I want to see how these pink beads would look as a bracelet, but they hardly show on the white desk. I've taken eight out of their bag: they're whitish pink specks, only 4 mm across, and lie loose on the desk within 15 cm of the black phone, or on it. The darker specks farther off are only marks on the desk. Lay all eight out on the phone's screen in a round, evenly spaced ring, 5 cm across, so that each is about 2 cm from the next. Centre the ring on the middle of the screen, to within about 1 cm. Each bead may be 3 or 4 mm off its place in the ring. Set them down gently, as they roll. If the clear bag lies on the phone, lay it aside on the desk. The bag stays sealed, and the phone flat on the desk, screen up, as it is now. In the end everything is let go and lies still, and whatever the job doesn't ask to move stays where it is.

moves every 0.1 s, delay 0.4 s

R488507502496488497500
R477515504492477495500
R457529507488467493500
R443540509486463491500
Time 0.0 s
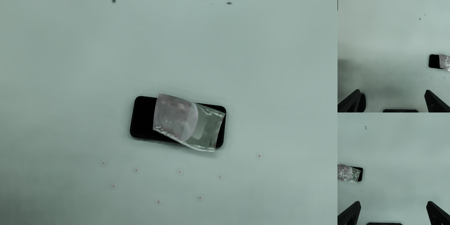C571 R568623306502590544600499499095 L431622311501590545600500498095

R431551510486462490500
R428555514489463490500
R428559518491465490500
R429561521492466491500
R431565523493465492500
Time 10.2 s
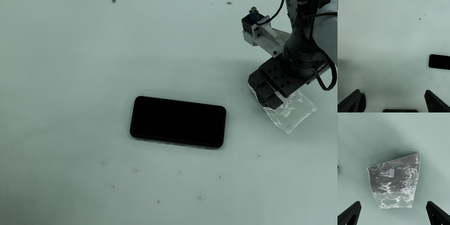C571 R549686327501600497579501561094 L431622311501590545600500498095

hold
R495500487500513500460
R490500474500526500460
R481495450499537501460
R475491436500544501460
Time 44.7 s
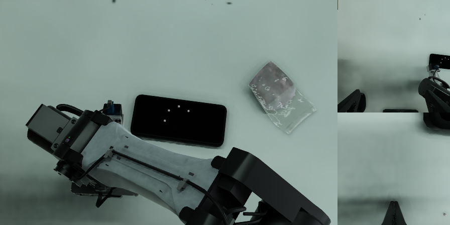C571 R476696286502600498600498496003 L431622311501590545600500498095

R548477557503498503500
R541486547502495501500
R524494531502493501500
R511499521503493502500
R505504515503494501500
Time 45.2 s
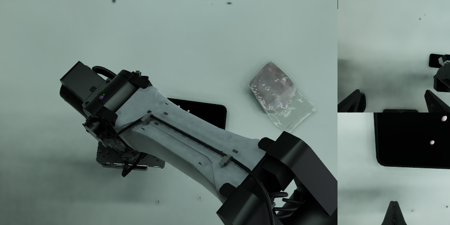C571 R486689296502600497600498492003 L431622311501590545600500498095

R505508513502496501500
R505511511502497500500
R506513510
R506511509
R505508509
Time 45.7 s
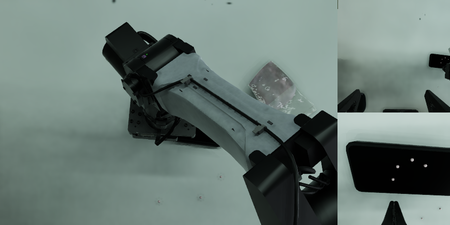C571 R497688307501600497600499494003 L431622311501590545600500498095

R505506509
R504505508
R504505507
R504504506
R504504506
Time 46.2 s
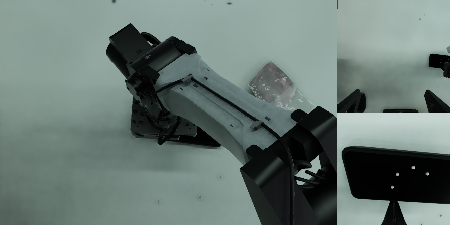C571 R498691308501600498600499495003 L431622311501590545600500498095

R504503505
R503502504
R501500503
hold
hold
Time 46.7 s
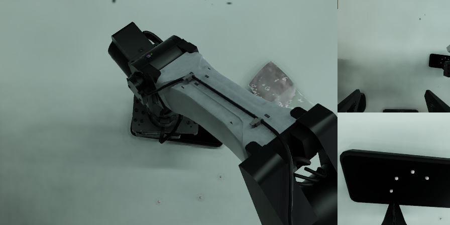C571 R498692309501600498600499496003 L431622311501590545600500498095

hold
hold
R500499500500500501514
R500499500500500501514
R500499500500500501509
hold
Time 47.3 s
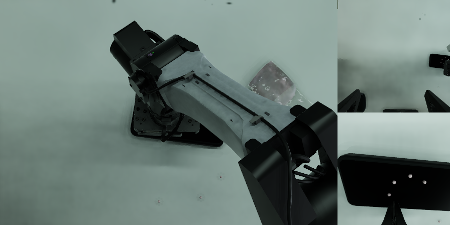C571 R499692310501600498600499496003 L431622311501590545600500498095

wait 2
R499492499
R499485499
R514480486
R527476474
R545479457
R553485449
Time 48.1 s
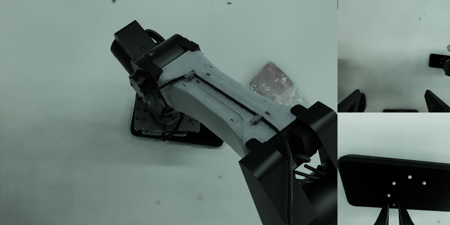C571 R499692310501600498600499496015 L431622311501590545600500498095

R546498456
R535508467
R515514486503498502500
R503516497503498502500
R495513506504499503500
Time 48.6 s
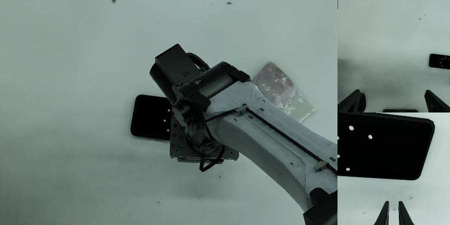C571 R516688295503600496600497495015 L431622311501590545600500498095

R495513507503499502500
R497512504
R497509502
R498504501
R498502500
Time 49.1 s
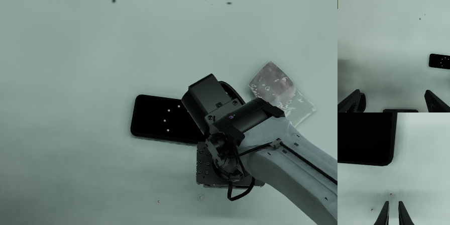C571 R523693289502600497600498496015 L431622311501590545600500498095

R499502499
R499501499
hold
hold
R500501499500500500495
